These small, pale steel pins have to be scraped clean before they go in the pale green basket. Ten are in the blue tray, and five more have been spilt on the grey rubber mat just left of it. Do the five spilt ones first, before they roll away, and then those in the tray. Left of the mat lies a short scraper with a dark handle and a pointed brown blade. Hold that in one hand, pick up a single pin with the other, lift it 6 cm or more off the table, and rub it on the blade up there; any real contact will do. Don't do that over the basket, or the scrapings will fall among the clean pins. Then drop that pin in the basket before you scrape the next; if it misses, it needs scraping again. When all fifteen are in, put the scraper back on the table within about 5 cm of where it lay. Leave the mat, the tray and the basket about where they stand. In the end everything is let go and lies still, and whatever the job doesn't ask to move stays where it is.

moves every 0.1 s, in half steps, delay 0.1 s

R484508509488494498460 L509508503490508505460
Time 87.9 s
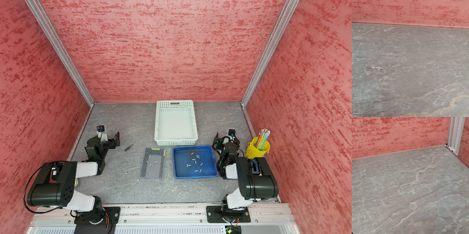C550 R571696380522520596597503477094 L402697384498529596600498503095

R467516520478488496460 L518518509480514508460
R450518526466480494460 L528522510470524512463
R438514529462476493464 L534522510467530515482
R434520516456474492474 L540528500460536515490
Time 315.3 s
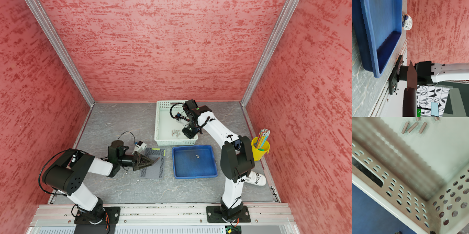C550 R519694376490598519569493572024 L470700338599512494512401502009

R553514436499492496500 L499500504
R549526441502492494500 L501500504
R544538450502492494500 L501500504
R539542459506494496500 L501500504
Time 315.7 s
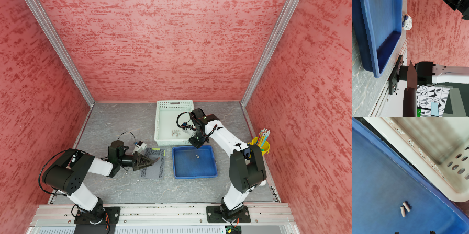C550 R527699364492599514568495573024 L470700338599512494512401502009

R536542466505494498500 L498500506
R532540471505494498500 L498500506
R528532481507494498500 L498500506
R523524485509494499500
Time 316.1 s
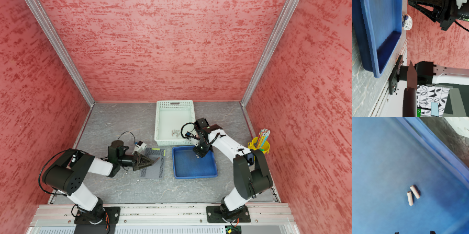C550 R533708356494599512566495575024 L470700338599512494512401502009

R518512492509496499500
R508508503509490499500
R500508511509488499500
R500510511509486499500
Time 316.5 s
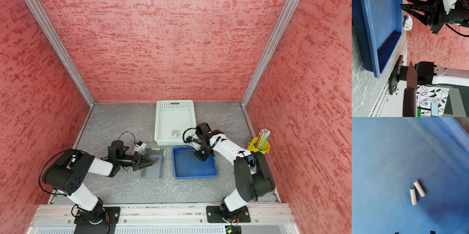C550 R534713354494599513565494576024 L470700338599512494513401502009

R500514506505486498500
R501516504503486497500
R499516502503488497500
R500518500501488496500
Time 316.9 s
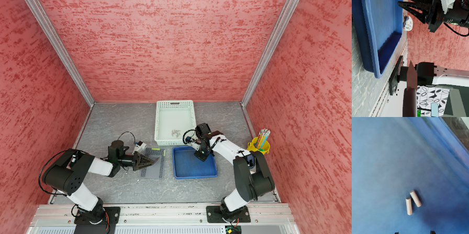C550 R534714356492598516561492579024 L470700338599513495513401502009

R501516498501490496500
R502514501499490496500
R501512498499492496500
R501510496499492496500
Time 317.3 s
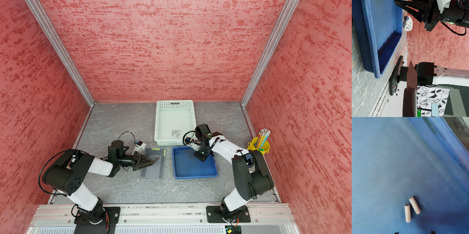C550 R533716357492598517559491580024 L470700338599513495513401502009

R502506494499494496500
R505506493499494496500
R505506493
R505506491
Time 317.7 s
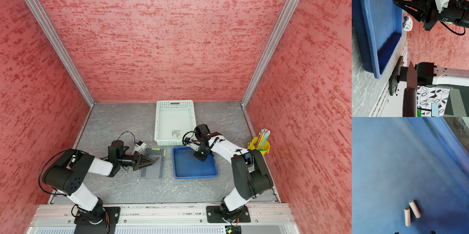C550 R533716357492598517558490581024 L470700338599513495513401502009

R505504493
R505504493
R505504493
R505504493
R505504493
R505504493
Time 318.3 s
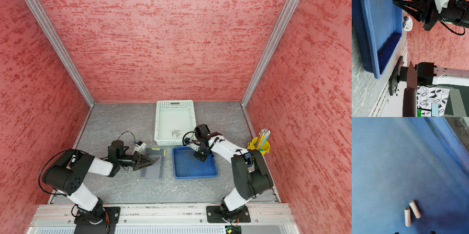C550 R533716357492598518557490582024 L470700338599513495513401502009

R503504492
R503504492
R502502494
R501500496
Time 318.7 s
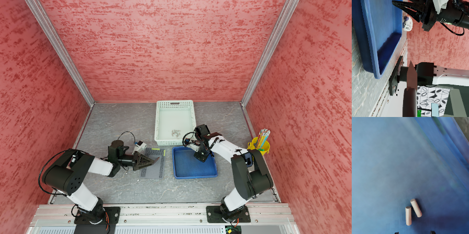C550 R533717356493598517556490582024 L470700338599513495513401502009

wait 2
R501506496496504501500
R502514494494506500500
R503518492492508499500
R505520491490508498500
R505518491492508499500
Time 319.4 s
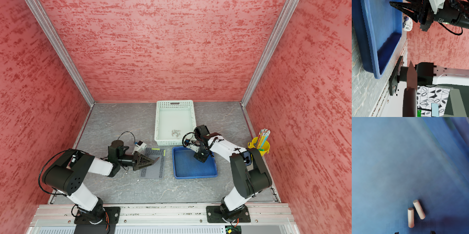C550 R534719356494599515556491582024 L470700338599513495513401502009

R505516493492506499500
R505514493492506497500
R505514493494506498500
R505516493492506497500
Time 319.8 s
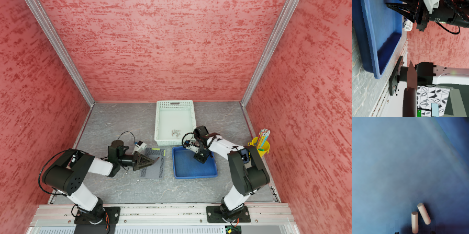C550 R534721355495599512556493582024 L470700338599513495513401502009

R505518491492504497500
R503516492492504499500
R503516492492504497500
R503516492492504497476
R505516493494504498476
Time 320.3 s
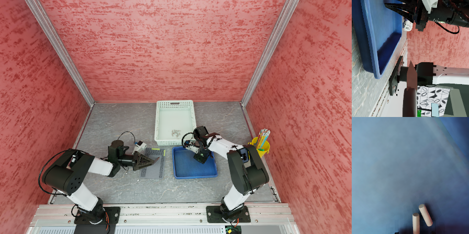C550 R534722354495599510556494582017 L470700338599513495513401502009

R507514498496504499492
R507514498
R505514498
R505514498
R505496498
R503476497
R486446493499500502498
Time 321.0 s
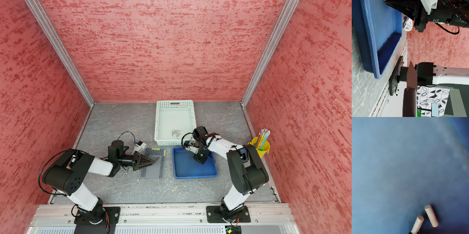C550 R533722354495599509556495583004 L470700338599513495513401502009

R469416491502498507498
R436398487509496512498
R410390478510494514498
R402408471507496515498
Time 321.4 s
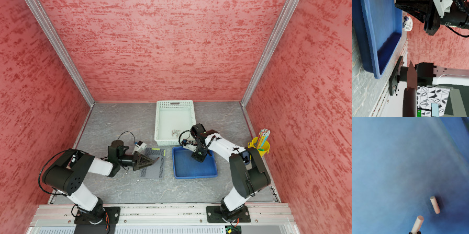C550 R528713353494599511553494585004 L470700338599513495513401502009

R412426468503500516498
R424440470502502513498
R425440473503502514498
R419434477506502517498
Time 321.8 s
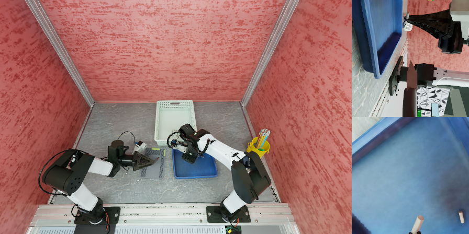C550 R514705348490599512548495587004 L470700338599513495513401502009

R418436479506502517498
R418436481506502517498
R418436481506502517498
R421442482505502515498
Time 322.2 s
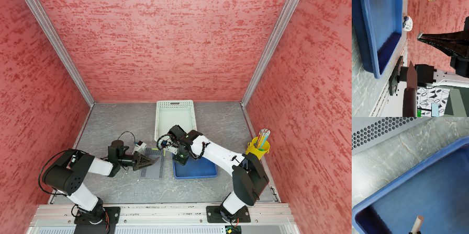C550 R501698344484598515545494589004 L470700338599513495513401502009

R426450481504504512498
R435456485503504510498
R445460488501504509498
R458478498500512511498
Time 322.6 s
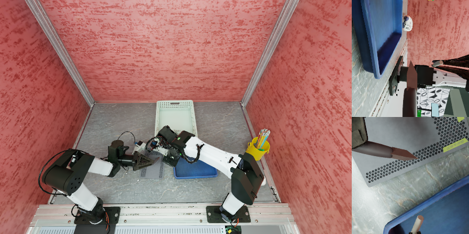C550 R489693340478596515543495590003 L470700338599513495513401502009

R471494504498518510498
R478502507498520510498
R477504511498520510498
R478506509500518511498
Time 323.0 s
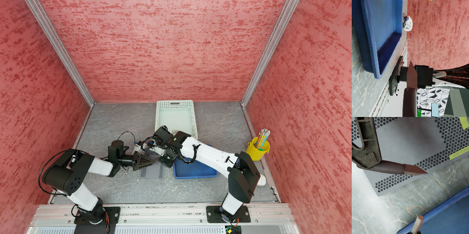C550 R486693340477596515548497588003 L470700338599513495513401502009

R478508509501516509498
R483504506502512507498
R482502508502512507498
R484502509501512509498
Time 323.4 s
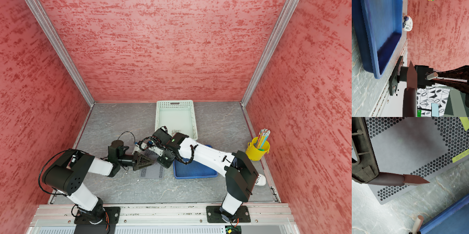C550 R484695340477596516553499585003 L470700338599513495513401502009

R484502509502512507498
R485502507502510507498
R487498506502508507498
R489496507502506507498
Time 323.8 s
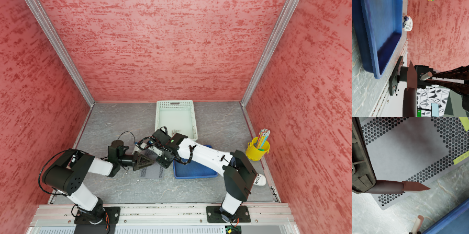C550 R483696340476596516556500583003 L470700338599513495513401502009

R492494505502506505498
R492492505502504505498
R492492505502504505498
R492492505502504505498
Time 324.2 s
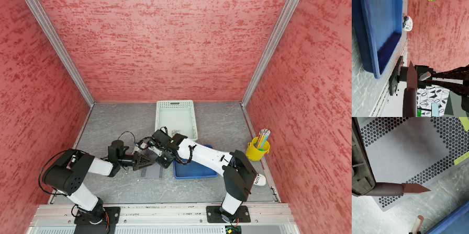C550 R483697340476596516557501582003 L470700338599513495513401502009

R492492505502504505498
R492492505
R492492505
R492492505
R492492505
R494494504
R497494503
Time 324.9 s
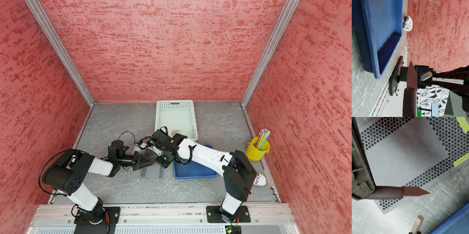C550 R482696341475595517558501581003 L470700338599513495513401502009

R497494501
R497496501
R497496501
R497496501
R497496501
R498496499
R500496500
R500496500
R499496502
R499496502
R496508501499498497498
R494518500498498495498
R492524499498498495498
R492524499498498495498
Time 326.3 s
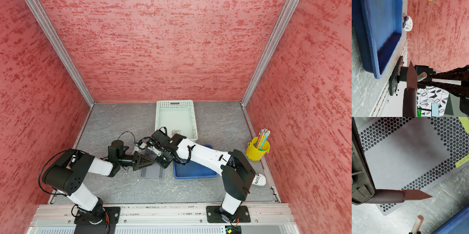C550 R482698341476596516558501581003 L470700338599513495513401502009

R485508507503498503498
R479496516505500508498
R476492519507500509498
R476490519509500510498
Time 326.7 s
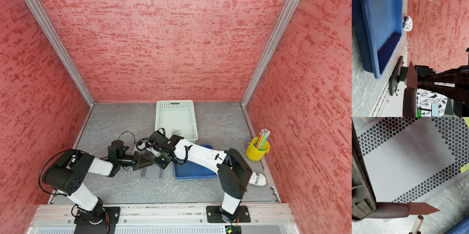C550 R480700341476596516558501582003 L470700338599513495513401502009

R476492519507500509498
R476490519507500511498
R479490518507500511498
R480490518507500511498
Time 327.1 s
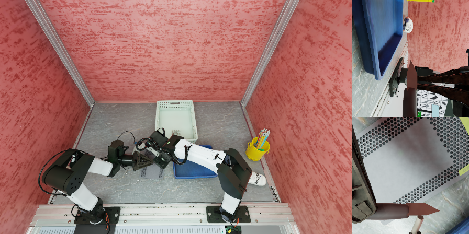C550 R479700342475595517558501581003 L469700339599513496513401502009

R482486519507500511498
R484484520507502511498
R488480521507502511498
R491476524507504511498
R500476528507506511498
R510476531505508508498
R520474539505512508498
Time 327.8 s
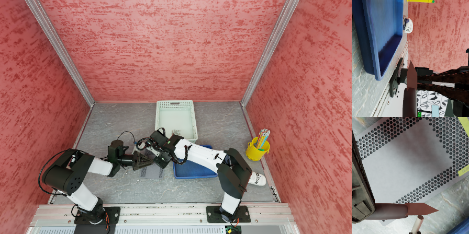C550 R480700343475595517559501581003 L469700339599513496513401502009

R528474540506512507498
R535464549505508504498
R541452557505504504498
R544446572506500502498
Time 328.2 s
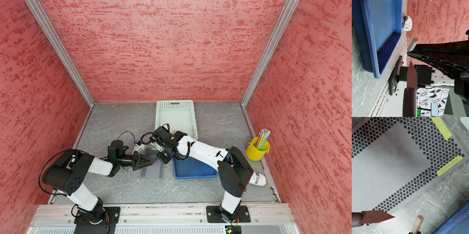C550 R484700349476595519564501577003 L469699338599512495512401502009

R542448577506496500498
R539460574503492497498
R536482571501490492498
R534496570497490490498
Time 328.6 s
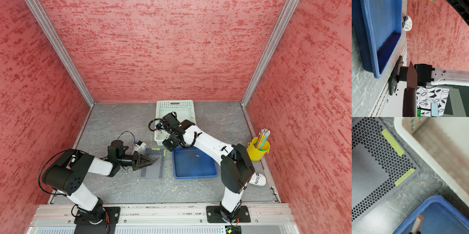C550 R491692363476594525567497574003 L469699338599512495512401502009

R533498572497490490498
R525494548498490495498
R525496549499490496498
R526502552499490496498
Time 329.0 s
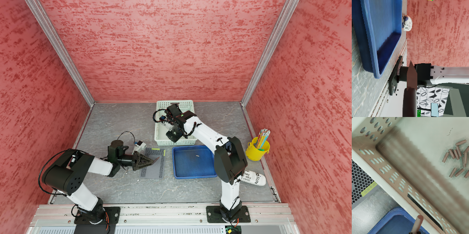C550 R496693375480595525566494575003 L469699338599512495512401502009

R529506572500492494498
R525506554499492496498
R523518547498492495498
R524528545500492494498
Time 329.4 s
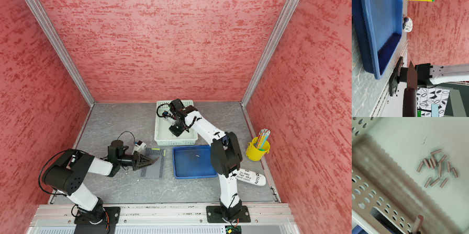C550 R500695385483595526565492575003 L469700338599513495513401502009

R525538560500492494498
R523530549501494496498
R521534553503494497498
R519536552508494496498
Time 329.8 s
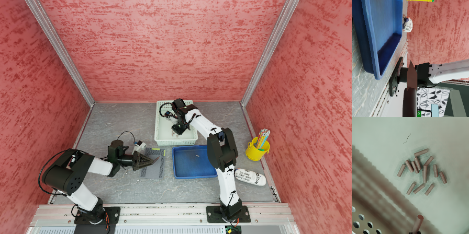C550 R504703391486596523564491576003 L469700338599513495513401502009

R517542557508494496498
R520548561508496496498
R521546559508496496498
R515524546508496496522
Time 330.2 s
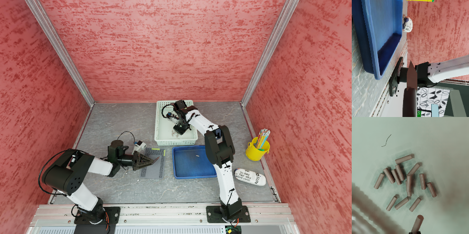C550 R506711397487596523563490577003 L469700338599513495513401502009

R507502534509496499522
R502488524508496501516
R499484519506496502500
R501486515506496502500
